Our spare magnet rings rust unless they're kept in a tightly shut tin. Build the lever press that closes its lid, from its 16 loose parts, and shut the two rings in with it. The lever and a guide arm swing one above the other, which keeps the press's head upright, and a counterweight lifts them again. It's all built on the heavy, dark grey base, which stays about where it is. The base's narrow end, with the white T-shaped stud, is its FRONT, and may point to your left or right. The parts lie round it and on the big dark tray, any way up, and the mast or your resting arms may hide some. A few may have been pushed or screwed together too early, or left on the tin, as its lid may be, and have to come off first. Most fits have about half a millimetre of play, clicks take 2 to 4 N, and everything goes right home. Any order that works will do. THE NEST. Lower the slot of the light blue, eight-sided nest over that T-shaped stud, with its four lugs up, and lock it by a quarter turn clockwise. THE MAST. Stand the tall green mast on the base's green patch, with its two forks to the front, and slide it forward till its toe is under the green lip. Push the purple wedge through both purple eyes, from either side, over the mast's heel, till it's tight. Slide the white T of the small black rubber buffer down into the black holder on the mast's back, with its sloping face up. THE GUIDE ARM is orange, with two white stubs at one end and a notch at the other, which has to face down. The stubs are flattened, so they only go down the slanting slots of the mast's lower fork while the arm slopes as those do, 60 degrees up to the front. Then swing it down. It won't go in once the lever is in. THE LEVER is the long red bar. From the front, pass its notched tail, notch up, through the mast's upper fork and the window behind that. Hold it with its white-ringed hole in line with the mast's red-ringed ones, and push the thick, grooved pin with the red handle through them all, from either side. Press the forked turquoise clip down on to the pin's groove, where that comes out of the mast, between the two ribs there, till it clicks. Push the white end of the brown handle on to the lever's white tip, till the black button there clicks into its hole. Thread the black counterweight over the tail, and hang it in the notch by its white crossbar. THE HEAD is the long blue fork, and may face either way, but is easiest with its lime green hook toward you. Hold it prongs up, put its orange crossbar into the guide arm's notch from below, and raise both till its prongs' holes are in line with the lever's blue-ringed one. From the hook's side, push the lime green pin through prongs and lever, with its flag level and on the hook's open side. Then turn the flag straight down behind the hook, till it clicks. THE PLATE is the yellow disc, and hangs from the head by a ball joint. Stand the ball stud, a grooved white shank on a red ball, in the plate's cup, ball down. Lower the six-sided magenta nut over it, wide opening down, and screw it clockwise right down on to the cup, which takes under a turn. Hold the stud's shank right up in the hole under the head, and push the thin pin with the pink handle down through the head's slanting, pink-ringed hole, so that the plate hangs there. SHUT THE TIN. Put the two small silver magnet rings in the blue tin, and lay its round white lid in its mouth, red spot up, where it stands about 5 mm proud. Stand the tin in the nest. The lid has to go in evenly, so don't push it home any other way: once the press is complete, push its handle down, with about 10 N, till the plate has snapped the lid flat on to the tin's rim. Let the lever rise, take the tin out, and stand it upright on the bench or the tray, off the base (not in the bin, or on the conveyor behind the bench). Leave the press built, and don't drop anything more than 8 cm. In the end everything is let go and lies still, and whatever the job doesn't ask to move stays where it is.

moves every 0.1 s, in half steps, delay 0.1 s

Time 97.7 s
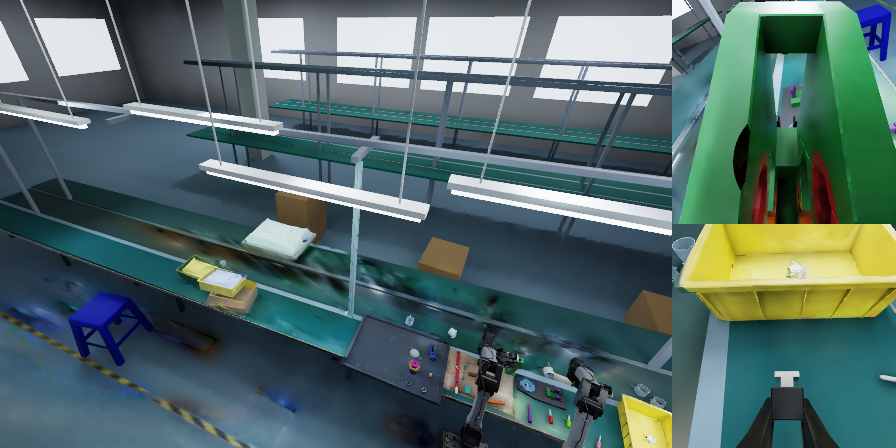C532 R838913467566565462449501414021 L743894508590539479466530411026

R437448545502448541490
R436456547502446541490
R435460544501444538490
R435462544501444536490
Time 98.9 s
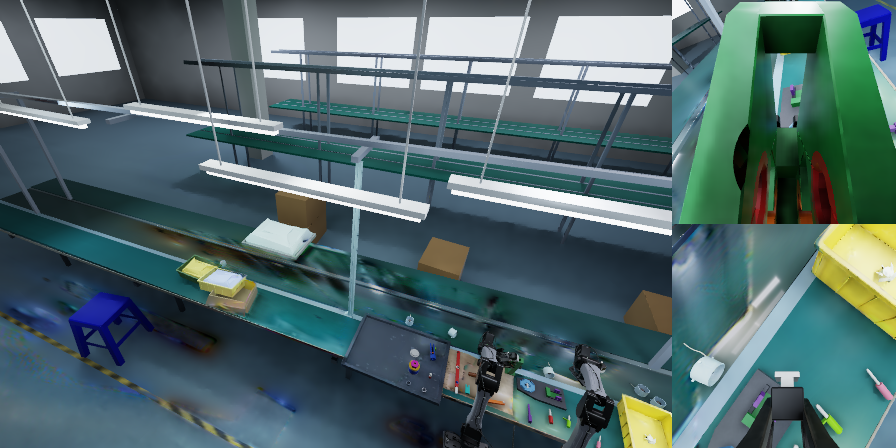C532 R819888480552585510522498402021 L743894508590539479466530411026

R429490535502434521490
R431488536503434520490
R430486538504434518490
R431486539505434516490
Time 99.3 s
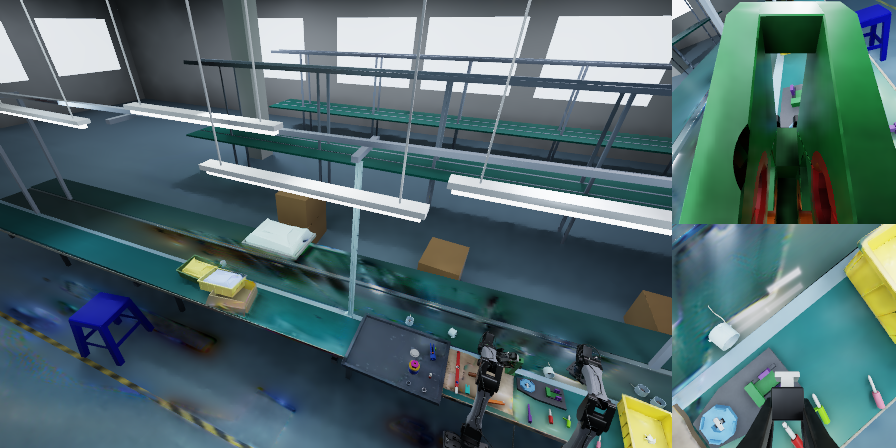C532 R812884482543588521548498412021 L743894508590539479466530411026

R430488538507432515490
R429488535507432515490
R428490537508432513490
R428488537509432512490
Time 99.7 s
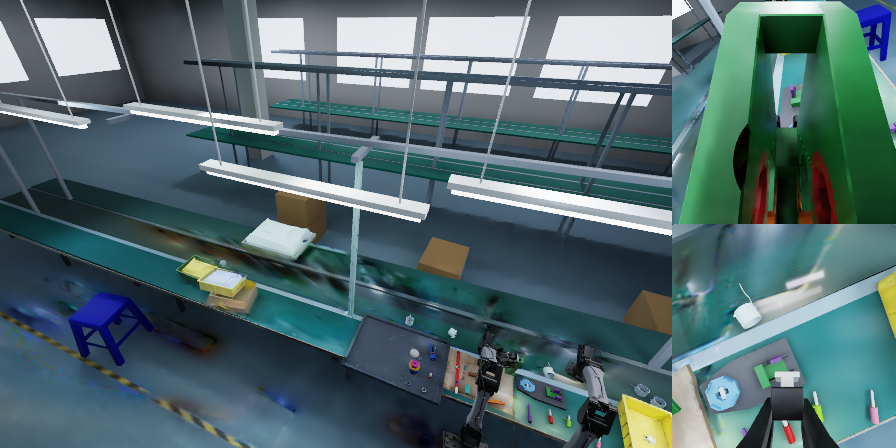C532 R806881484534589532570500428021 L743894508590539479466530411026

R428490537509432512490
R429488535510432510490
R429488535511432508490
R429488532513432510490
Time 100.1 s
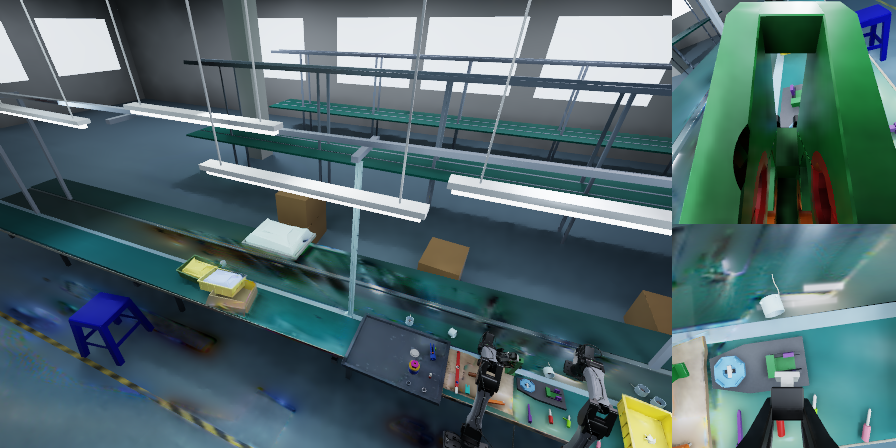C532 R801879486523588540586500450021 L743894508590539479466530411026

R429488532513432510490
R429486532516432509490
R430488531516432509490
R429488529518432509490
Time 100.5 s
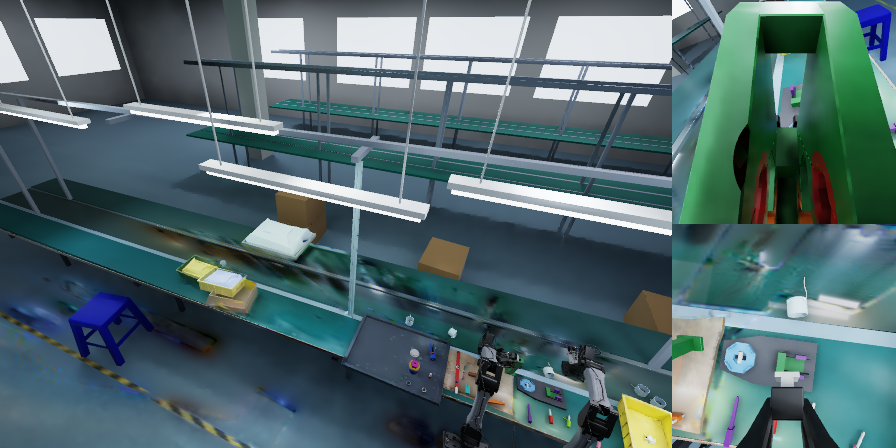C532 R795878488512587547597500475021 L743894508590539479466530411026

R430488528518432509490
R428488527520432510490
R430488528520432510490
R429492525522432511490
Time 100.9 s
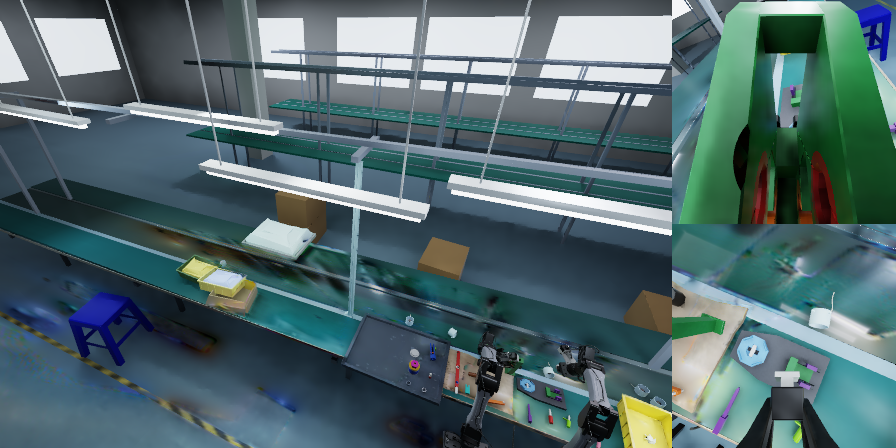C532 R789877490500585552600499502021 L743894508590539479466530411026

R429494522522432511490
R427496521523432512490
R426496520523434512490
R427496518525434513490
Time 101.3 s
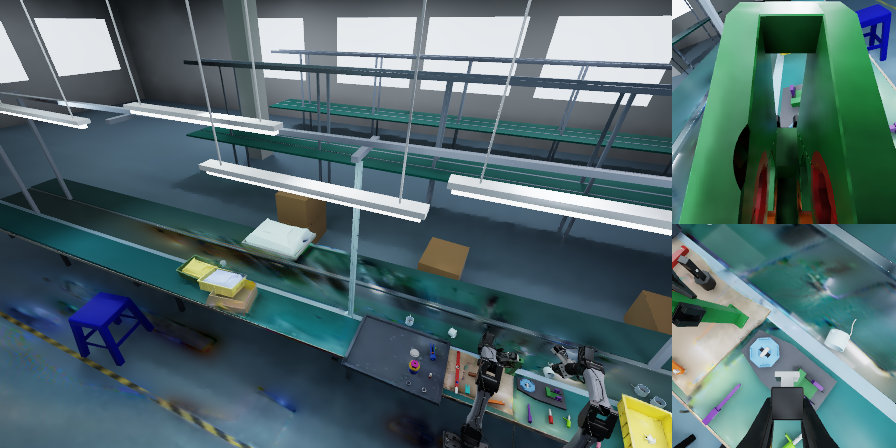C532 R783877492486582555595496530021 L743894508590539479466530411026

R429498519527434515490
R427500518527434517490
R430504518527436520490
R430508518526436522490
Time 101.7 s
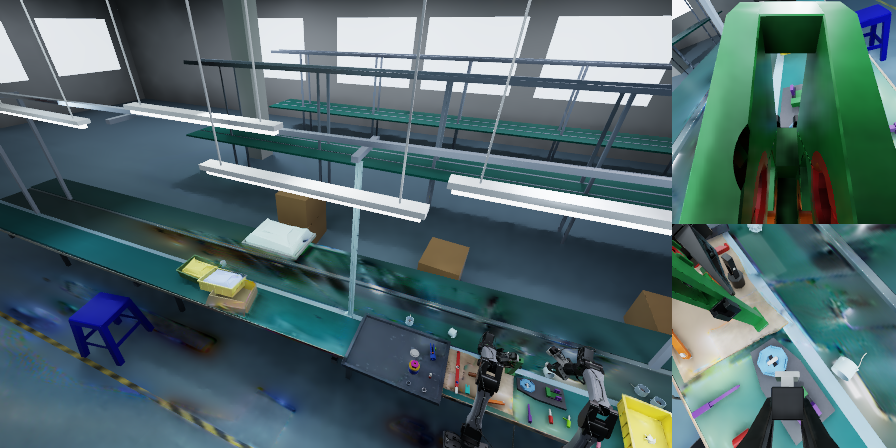C532 R777876493473577558584489554021 L743894508590539479466530411026

R430514518528438523490
R430518518528438526490
R428518517530440527490
R429516519531442528490
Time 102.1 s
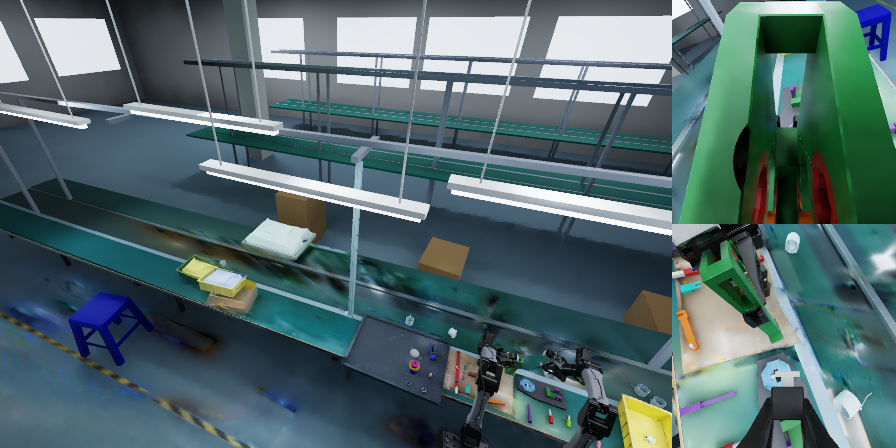C532 R771877494458571557567482572021 L743894508590539479466530411026

R431514519530446530490
R435512521532450531490
R435510524532456531490
R433510523529460531490
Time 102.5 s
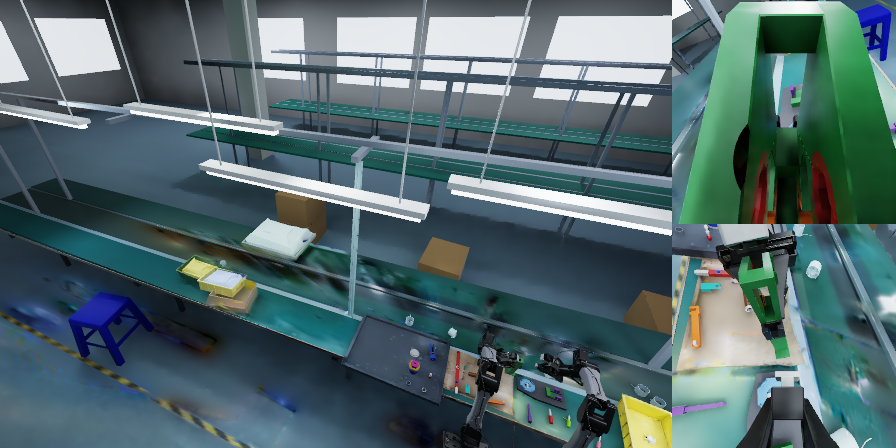C532 R766880495444563554550475583021 L743894508590539479466530411026

R442504522523468529490
R449500525521474528490
R457500525518480526490
R457500525515482526490
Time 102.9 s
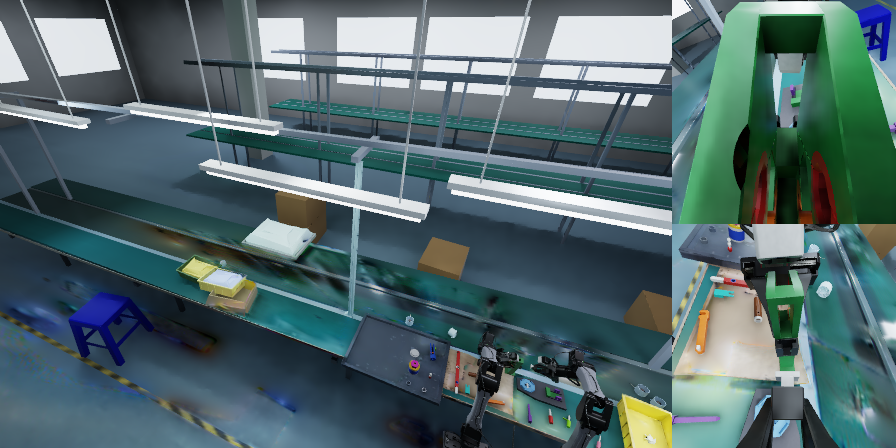C532 R761882496436557551541470586021 L743894508590539479466530411026

R461502523513484527490
R462502524510484527490
R461502523510486527490
R461502523507488528490
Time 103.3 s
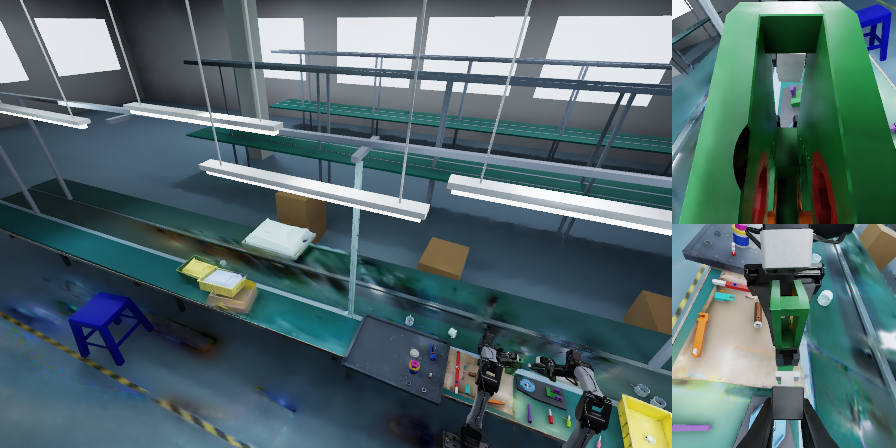C532 R758882498433555550538467587021 L743894508590539479466530411026

R466498519508488526490
R470496517505490526490
R474498515504492525490
R475498514504492525490
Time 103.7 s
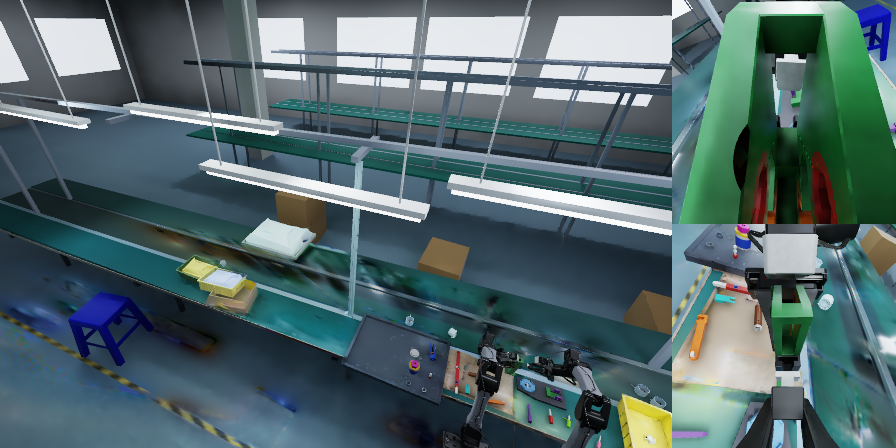C532 R757882498432554550536466587021 L743894508590539479466530411026

R475498514504492525490
R473500513503492527490
R476498512502492524490
R480490507503494520490
